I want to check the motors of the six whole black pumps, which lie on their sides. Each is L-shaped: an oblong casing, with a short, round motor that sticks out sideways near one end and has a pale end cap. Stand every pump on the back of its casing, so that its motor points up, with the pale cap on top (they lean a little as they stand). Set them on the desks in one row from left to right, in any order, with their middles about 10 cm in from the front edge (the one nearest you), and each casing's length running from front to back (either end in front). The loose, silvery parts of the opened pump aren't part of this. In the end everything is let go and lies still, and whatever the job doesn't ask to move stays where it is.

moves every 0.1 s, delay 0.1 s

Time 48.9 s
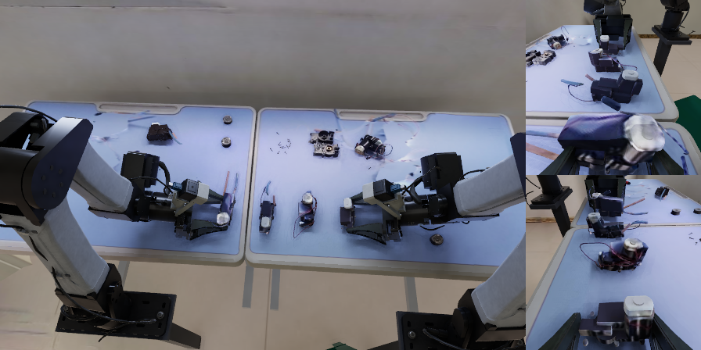C562 R537679319407536507507500600061 L478677320597524496495500400057

hold
R500500500500500500532 L500500500500500500535
R500500500500500500532 L500500500500500500535
R500500500500500500518 L500500500500500500518
hold
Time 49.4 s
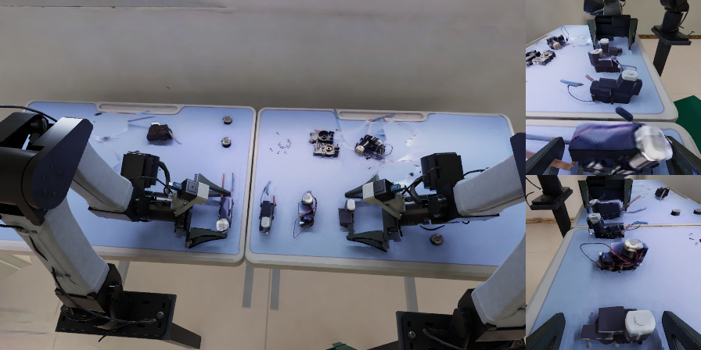C562 R537679319407535507507500600091 L478677320597524495495500400091

hold
hold
R506490503 L494488499
R512478505 L488476498
R515471516508498495500 L483461507507497502500
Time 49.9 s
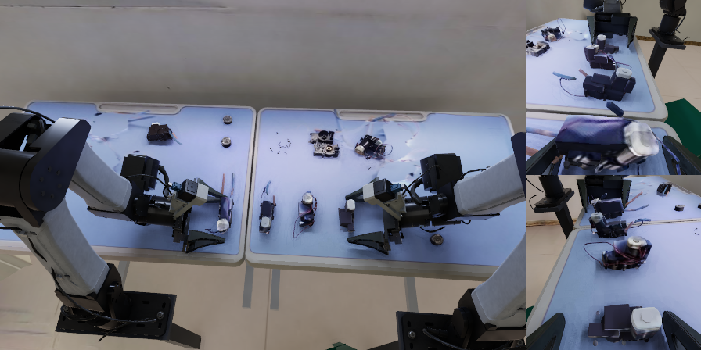C562 R537679317407536504508509599091 L476677317597525493496487401091

R514468528518495492500 L480456515513495505500
R511476526520494490500 L483464516514495506500
R512484524519494486500 L478471517511494510500
R513487524517493483500 L473474516505493513500
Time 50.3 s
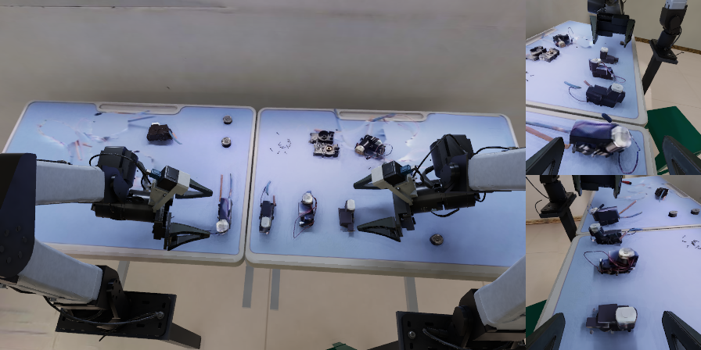C562 R541671321408540502505506600091 L470664316596528498503482402091

R513489523515494484500 L476479517507495512500
R513490525516494483500 L474483524508495514500
R513490524514493481500 L470485527504493516500
R511491521513494484500 L474488524504495514500
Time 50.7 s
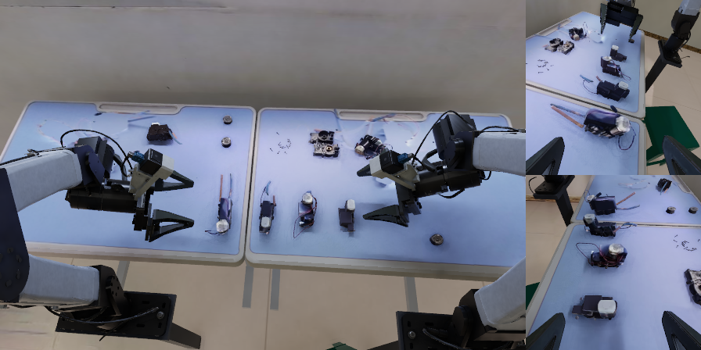C562 R543668326414551500499499600091 L463657320593537505514477404091

R512492523514494482500 L474490528502494515500
R512493522512493480500 L473493531498493516500
R509493519511494484500 L478495527499494513500
R508494521511493483500 L479499528494492513500
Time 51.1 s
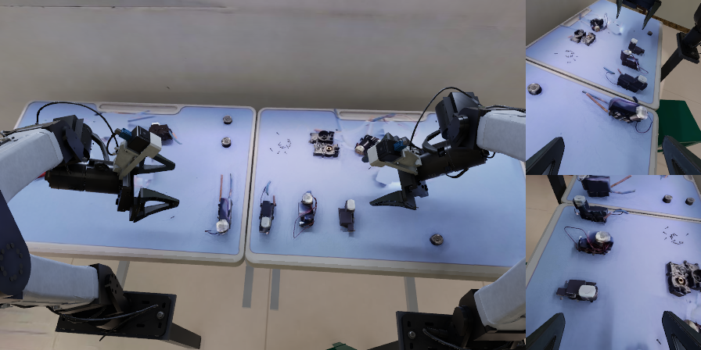C562 R547666333423563501494491599091 L455654328587548511524479405091

R509496520509492480500 L478501531491490514500
R509495525511491478500 L475500539489487516500
R511498526511490476500 L475502541488485517500
R512501524510491476500 L477504540487484518500
